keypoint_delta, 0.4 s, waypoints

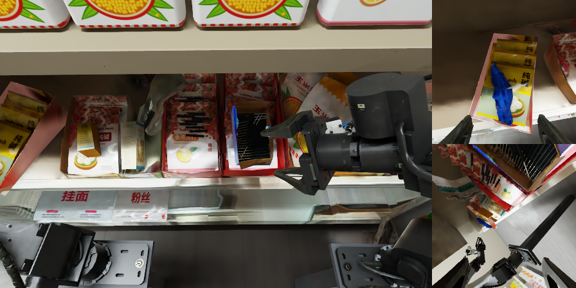R 102 387 224, -71 61 34, 34 73 -60, 80. L -582 425 236, 10 49 87, 99 4 -13, 72. Camera 595, -1 85 53, 100 1 0

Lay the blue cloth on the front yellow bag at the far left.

R500500500498496503501503498 L506500497512510488503519492
